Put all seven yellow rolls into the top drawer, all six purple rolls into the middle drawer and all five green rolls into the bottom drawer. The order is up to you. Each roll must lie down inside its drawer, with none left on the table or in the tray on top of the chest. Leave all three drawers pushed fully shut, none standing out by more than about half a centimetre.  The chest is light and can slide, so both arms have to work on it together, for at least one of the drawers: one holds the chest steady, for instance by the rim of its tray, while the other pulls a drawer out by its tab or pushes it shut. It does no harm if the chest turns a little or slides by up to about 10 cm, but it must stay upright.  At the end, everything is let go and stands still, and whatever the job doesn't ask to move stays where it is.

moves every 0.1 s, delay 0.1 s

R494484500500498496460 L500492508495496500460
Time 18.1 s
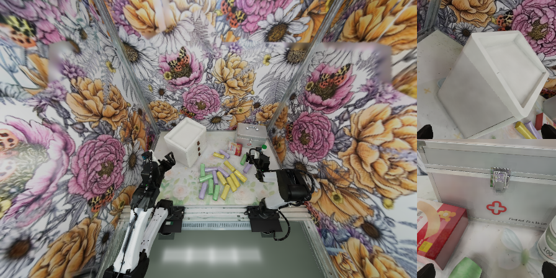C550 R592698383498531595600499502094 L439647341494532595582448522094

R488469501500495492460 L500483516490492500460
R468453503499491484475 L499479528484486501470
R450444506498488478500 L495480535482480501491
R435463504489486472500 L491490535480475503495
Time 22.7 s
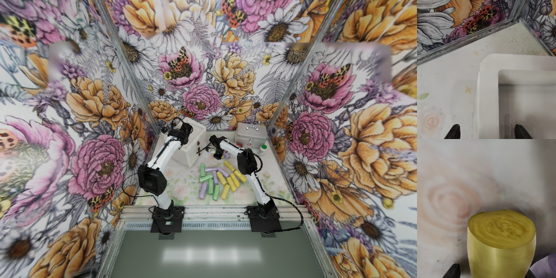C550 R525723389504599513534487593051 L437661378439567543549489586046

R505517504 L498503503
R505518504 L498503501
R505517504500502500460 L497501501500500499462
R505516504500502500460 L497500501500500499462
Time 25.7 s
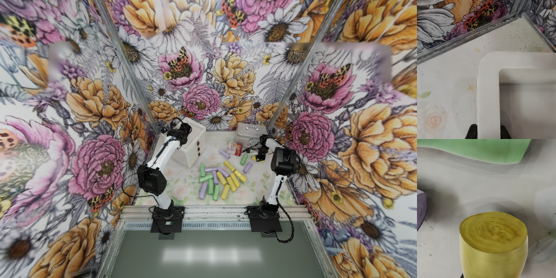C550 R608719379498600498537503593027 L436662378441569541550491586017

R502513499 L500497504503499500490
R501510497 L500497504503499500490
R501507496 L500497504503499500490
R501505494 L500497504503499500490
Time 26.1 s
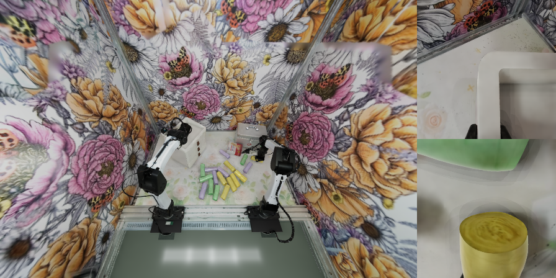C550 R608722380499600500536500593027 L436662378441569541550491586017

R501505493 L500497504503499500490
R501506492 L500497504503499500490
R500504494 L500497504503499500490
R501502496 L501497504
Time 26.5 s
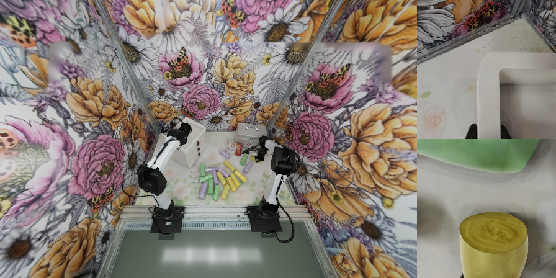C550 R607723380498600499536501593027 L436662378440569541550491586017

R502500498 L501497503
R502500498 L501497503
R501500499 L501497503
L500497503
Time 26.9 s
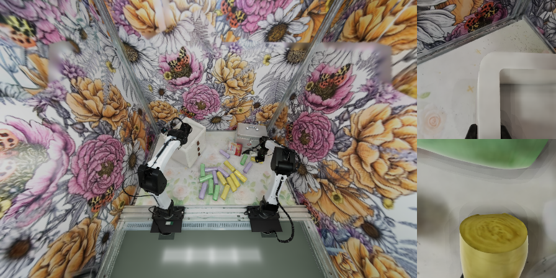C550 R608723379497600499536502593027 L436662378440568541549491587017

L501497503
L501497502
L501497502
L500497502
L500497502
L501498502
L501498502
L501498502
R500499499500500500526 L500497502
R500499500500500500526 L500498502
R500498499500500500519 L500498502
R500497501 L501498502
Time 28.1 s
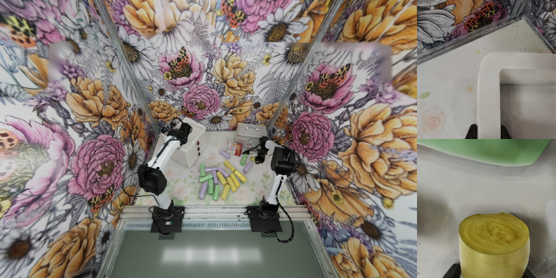C550 R608723379497600499536502593051 L436662378440568541549491587017

R499485501 L501498502
R499474501 L501498502
R494464502501500501490 L500498502
R490457505504500502490 L500498502
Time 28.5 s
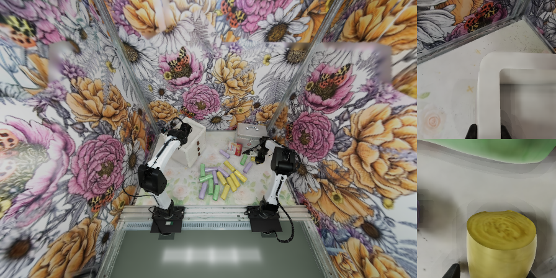C550 R608723378497600497536504593052 L436662378440568541549491587017

R465453505507501507494 L500498502
R443453504510502512500 L501498502
R419454505512503518500 L501498502
R406458504513503523500 L501498501
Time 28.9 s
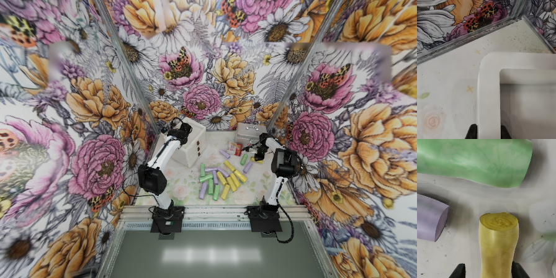C550 R599712379491600502536501593042 L436662379440568542549490587017

R404462503514505526500 L500498501
R405463507515507529500 L500498501
R404461510516508531500 L500498501
R402458513518508532500 L501498501
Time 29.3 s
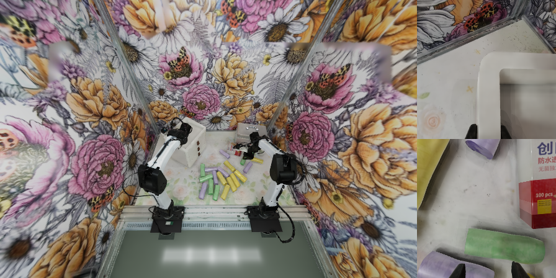C550 R571703377470595512537501593042 L436662379440568542549490587017

R401456515519508534500 L501498501
R400454516519507535500 L500498501
R401451519519507535500 L500498501
R400448520519507536500 L500498501
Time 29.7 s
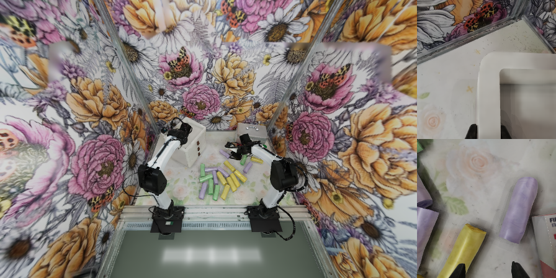C550 R543697376447581524542500591042 L436662379440568542549490587017

R400444520519507536500 L500498501
R400441519519506536500 L500498501
R407442520518506533500 L500498501
R415451521516506529500 L501498501
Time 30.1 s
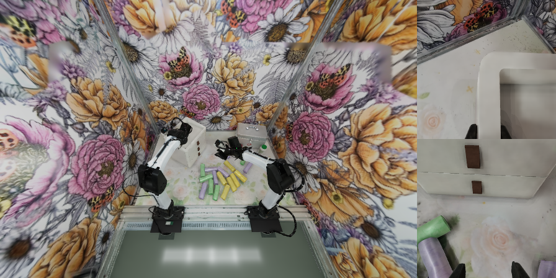C550 R514688377427559535544501590042 L436662379440568542549490587017

R433461522512507523500 L500498501
R446460524512507520500 L500498501
R465459521511506516500 L500498501
R479462517510505513500 L501498501
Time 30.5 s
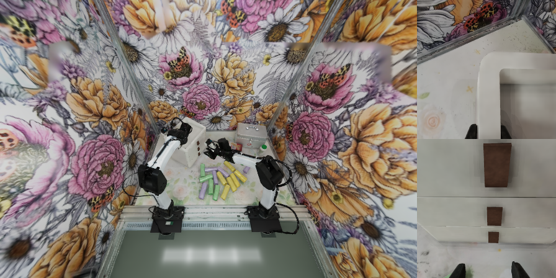C550 R495686380420546540546504589042 L436662379440568542549490587017

R487467512509503510500 L501499501
R489472510508502508500 L500498501
R489474508507502507500 L500499501
R490475508507502507500
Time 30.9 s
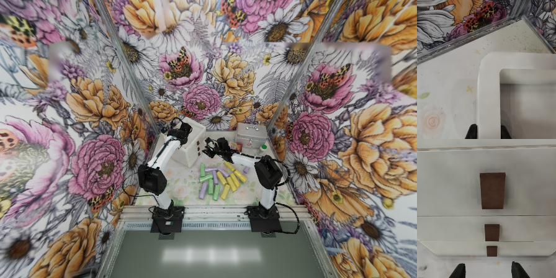C550 R493683381419541542548503588042 L436662379440568542549490587017

R490478506506501506500
R493485504505501504500
R496492502503500502500
R499499501
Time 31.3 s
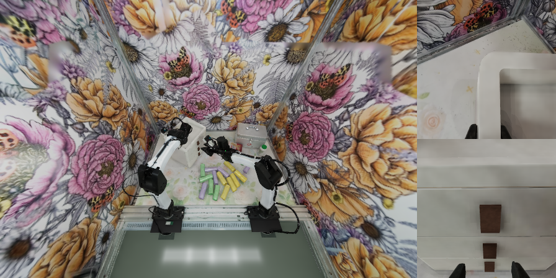C550 R491677383418534545549501587042 L436662379440568542549490587017

hold
hold
hold
hold
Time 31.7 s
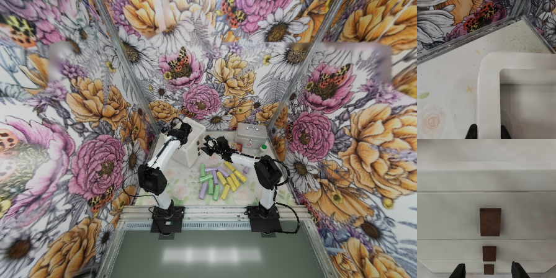C550 R491677383418534546549501587042 L436662379440568542549490587017

hold
R492501505
R484501510
R481501512
R483504509498500498500
R488506505497500498500
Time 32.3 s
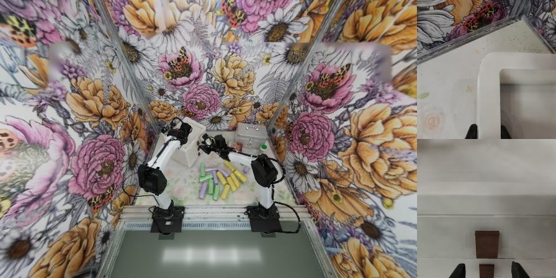C550 R486676387417532546548500588042 L436662379440568542549490587017

R491506504497501498500
R494507502497501498500
R495507501497501498500
R495506501497500498500
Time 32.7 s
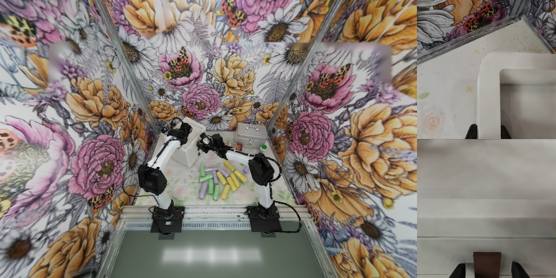C550 R482676389417532546548500588042 L436662379440568542549490587017

R496505501497500498500
R497505500497500498500
R497505499
R498504498498500499465
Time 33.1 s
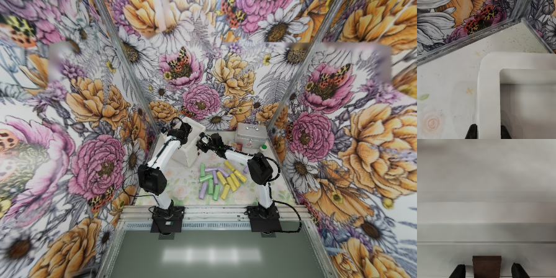C550 R481676390417533546548500587042 L435661379439567542549490587017

R498504498498500499465
R499503499498501499482
R500502498498501499488
R501502498498501499488
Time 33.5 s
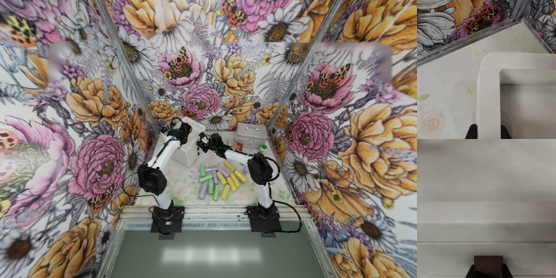C550 R481676390417534545548500588020 L435661379439567542549490587017

R502502498499501499488
R508502494
R515502490
R523502486
R529502482
R537501478 L501501501
R542501476
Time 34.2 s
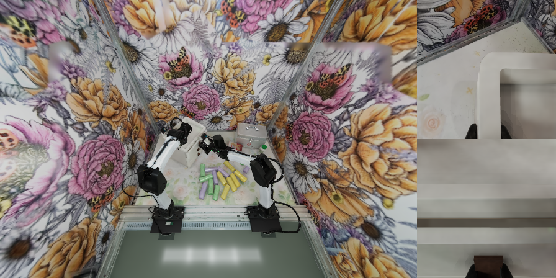C550 R486676386418533546549500587020 L435661379440568542549490587017

R547501473
R548501471
R547500471
R546500472
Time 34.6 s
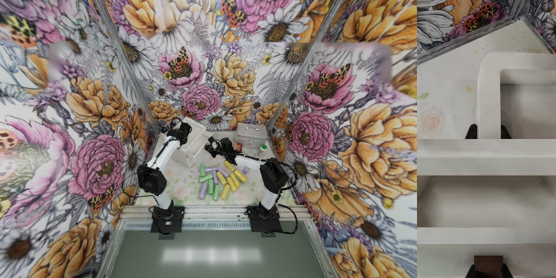C550 R499676379418534547550500587020 L436662379440568542550490586017

R539500476
R534499479
R527499483
R524499485
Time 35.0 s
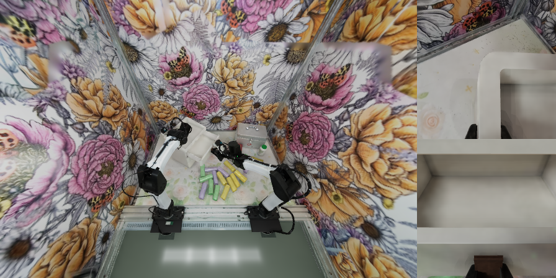C550 R509676373419534547550500587020 L436662379441569542550490586017

R517499489
R512498492
R509498493
R508499493
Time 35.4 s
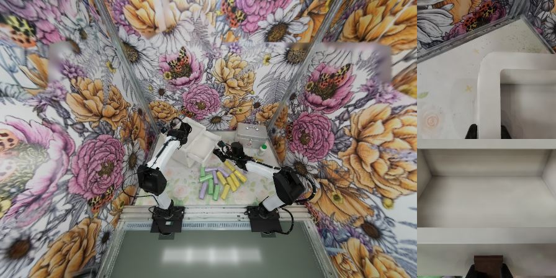C550 R512676371419534547550500587020 L436662379441569542549489586017

R508498494
R508498494
R507499494
R504499496
R501499497
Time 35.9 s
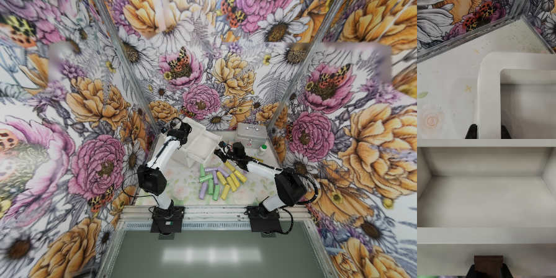C550 R514676370419535546549500587020 L436662379441569542549489586017

R499499499
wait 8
L500499502
R499498499499499501509 L500499502
R499497499 L500499502
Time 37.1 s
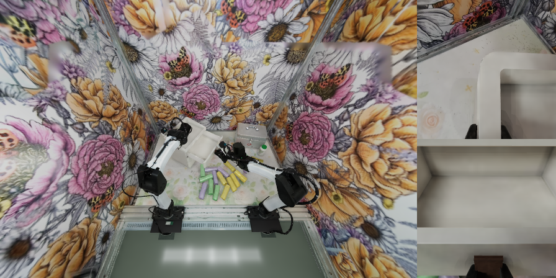C550 R515676370418535546549500587020 L436662379441569542549489586017

R500497499499499501514 L499499502
R500496499500499501514
R508493496501500500539
R518492494503501499531 L502502501
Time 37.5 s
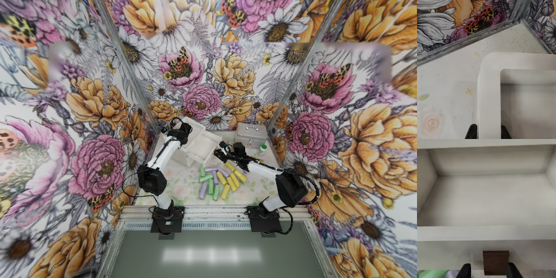C550 R515676368417534544548504588040 L435661379438566542548489587017

R534498495502501496517 L503503501498502497490
R547509497500501492500 L504504501498503497490
R564525503497499487500 L504504500498503497490
R574537505495497483500 L504504500498503497490
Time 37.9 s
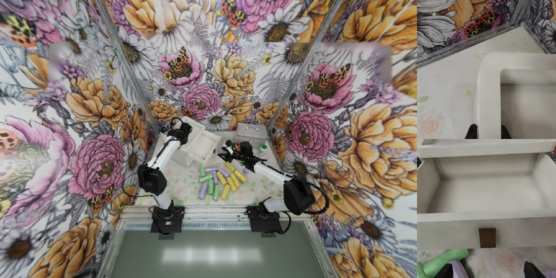C550 R525671368417533545549504587064 L435660379438566543548489587017

R580544504493494480500 L504504500498503497490
R579543502493491479500 L505504500498503498490
R577540502493488479500 L505503499498502498490
R577543500492487478500 L505503499498502498490
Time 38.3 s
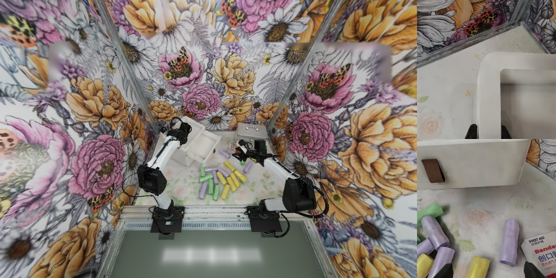C550 R553679373425548545552502585064 L435661379438566543548489587017

R577546496490486478500 L504503499498502498490
R576546493489485479500 L503503499
R576545493488485480500 L503503498
R578546492488485480500 L502503498
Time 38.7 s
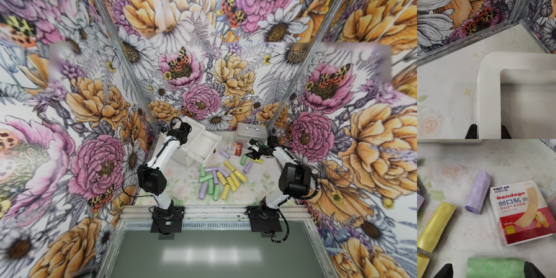C550 R580688379433563538549499587064 L435661380439567543549489587017

R572545490488486482500 L501502498
R566544488488486484500 L501502498
R546541487488487487500 L500502498
R531539487489488490500 L500502498
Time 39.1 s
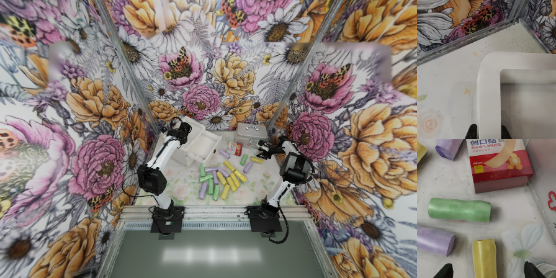C550 R604697382441575531544497590064 L435661380440567543549488586017

R514530485491490493500 L500502498
R505522485492492495500 L500502498
R502516487493494497500 L500502498
R501515488493495497500 L500502498
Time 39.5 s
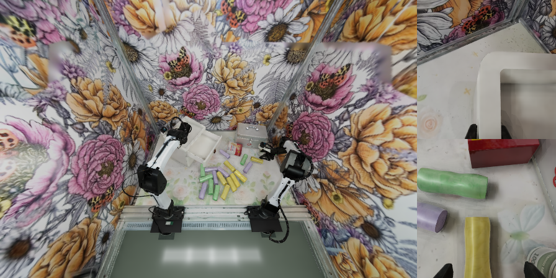C550 R609702382444578526540497592064 L435661380440567543549488586017

R501515488493495498500 L500502498
R501515489493495498500 L500502498
R501513490494496499500 L500502498
R501509493496497499500 L500502498
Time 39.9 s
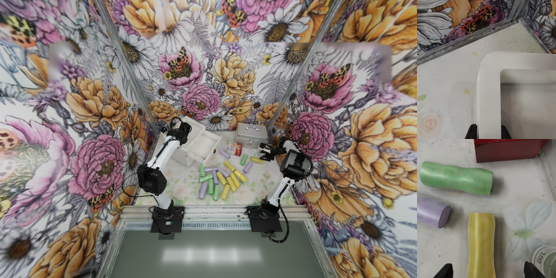C550 R610704380444580522537500593064 L435661380440567543549488586017

R500503496 L500501498
L500502498
L500502498
L500501498
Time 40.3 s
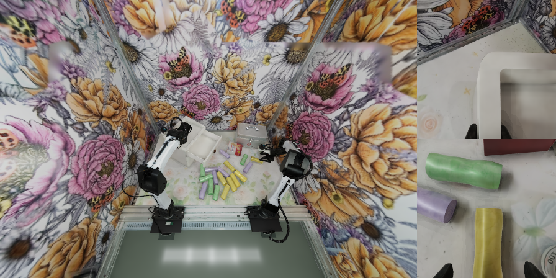C550 R610706378445581519535502594064 L435661380440567543549488586017

L500501498
R490512505500502500500 L500501498
R480525509500503501500 L500502498
R476538510500503501500 L500501498
R476544511 L500501498
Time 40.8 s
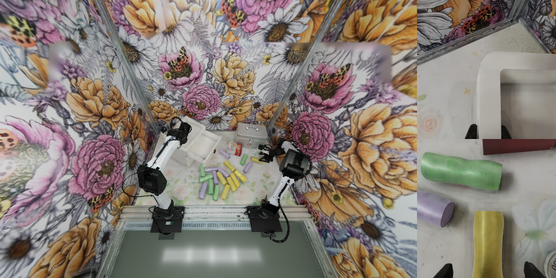C550 R607710379445581518535503593064 L435661380440567543549488586018

R486538512502503500500 L500501498
R492530511503503500500 L500501498
R496521510504503500500
R496516508504502500500
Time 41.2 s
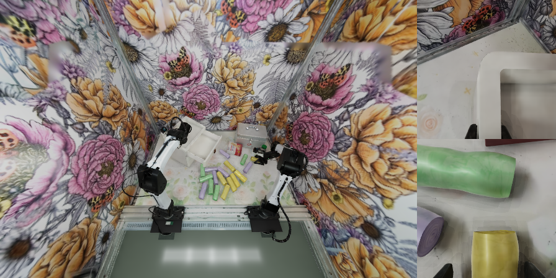C550 R603721380445582518536504593064 L435661379440568543549488586018

R495512505
R494509504
R494507502500500501460
R494506500499500501460
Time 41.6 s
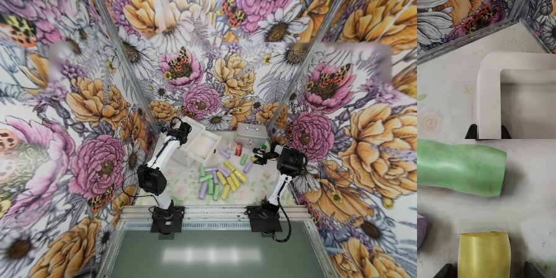C550 R603723382446581521537501593055 L435661379440568543549488587018

R494504499499500501464
R495502500499500501483
R496500499499500500485
R496497499499500500485
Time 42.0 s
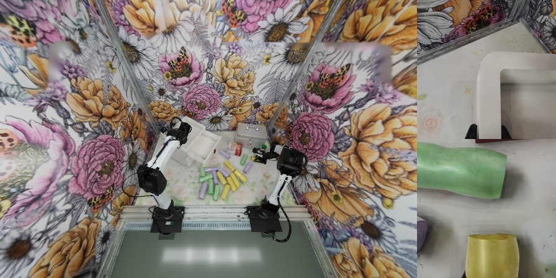C550 R603723382445581521537501593025 L435661379440568543549488587018

R496486499499500500485
R496474499
R490457501501501500490
R485442504504501500490
R468425507507502499490
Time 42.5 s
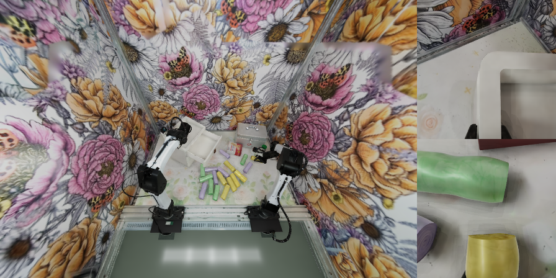C550 R602721381445581519537504593025 L435661379440568543549488587018

R455415509509503498490
R444413510510504498490
R441416510510506499490
R440422511510508499490
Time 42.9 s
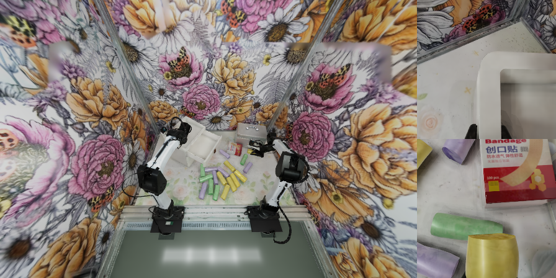C550 R590699384446581525536495593025 L435661379440568543549488587018

R440427512510509499490
R437430513511510499490
R436431515513511499490
R434433517514511499490
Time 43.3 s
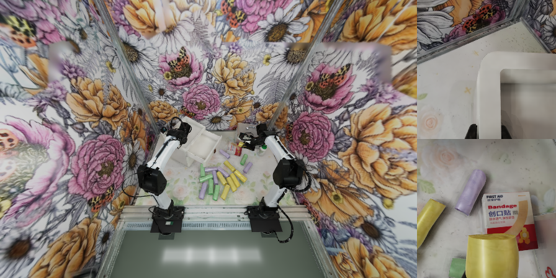C550 R565677387449580532537486592025 L435661379440568543549488587018

R432434519516512499490
R430439522516512500490
R428450524515512500490
R426466526513512500490
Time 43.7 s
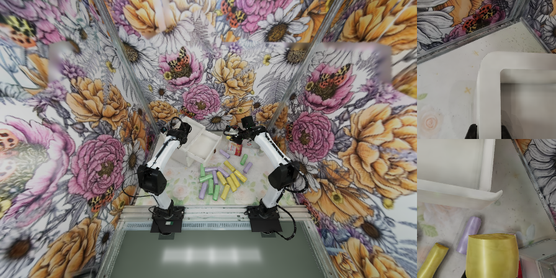C550 R539659390452576545539473588025 L435661379440568543549488587018

R425475526512512500490
R429485524511512500490
R434490522511511501490
R454499519509511501490
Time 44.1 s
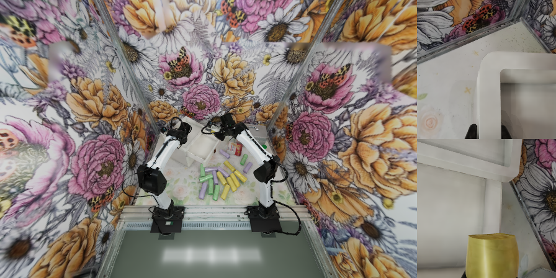C550 R511655396455572553541464584025 L435661379440568543549488587018

R470503517508510502490
R489497513507508502490
R496486513508506504490
R497480512508505505490
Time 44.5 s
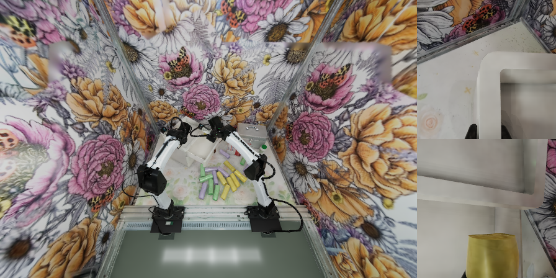C550 R501661398461573556544461581025 L435661379440568543549488587018

R496481510508504506490
R495481509507503506490
R495481509507502506490
R496483507506502505490
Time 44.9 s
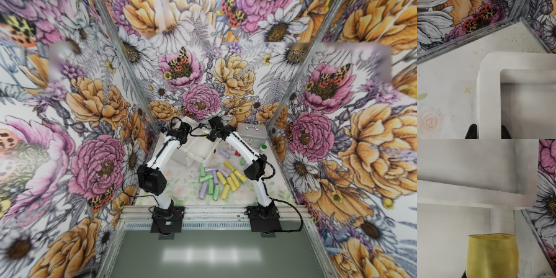C550 R501660399462572558546460579025 L435661379440568543549488587018

R496485505505501504490
R498488502504501503490
R498490500503500502490
R499493499
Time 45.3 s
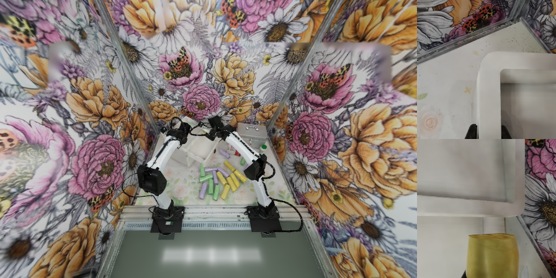C550 R500658401460568562549458577025 L435661379440568543549488587018

R501495497
R502496497
R502497497
R502497498
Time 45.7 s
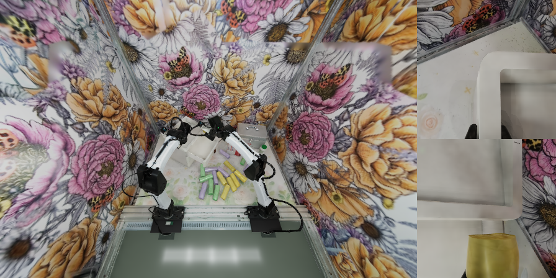C550 R500657401460567562549458576025 L435661379440568543549488587018

R501498498
hold
hold
R500502499
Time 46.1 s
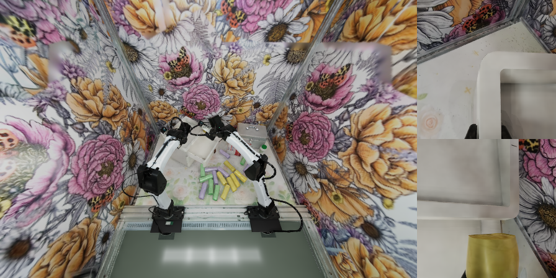C550 R500656401460567563549458576025 L435661379440568543549488586018

R501502500
R500502500
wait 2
R501502504501499502490
R502502509502499505490
R500510510503499506490
R497513511504499506490
R496521512503499504490
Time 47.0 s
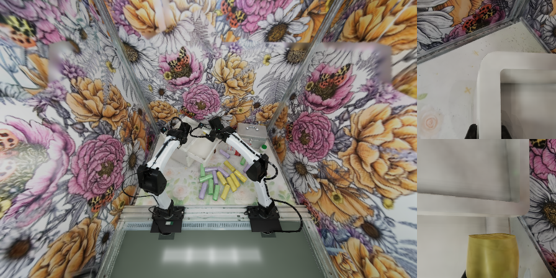C550 R500661400459567562549459577025 L435661379440568543549488586018

R495526513503500503490
R495525512502500502490
R496523510502500501490
R496517510502500501490
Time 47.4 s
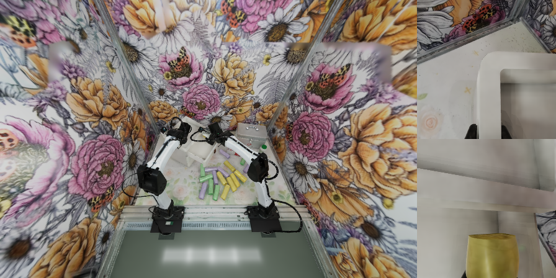C550 R500671401459568561548459578025 L436661379440568543549488586018

R497518510
R498519509501500499490
R498522509
R499519508
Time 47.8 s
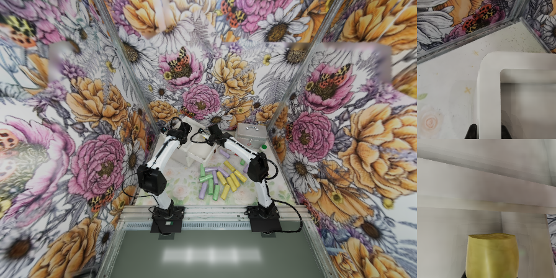C550 R499674402459567562548459577026 L436661379440568543549488586018

R499519508
R500515507499500499519
R499511507499500499519
R500510507499500499515
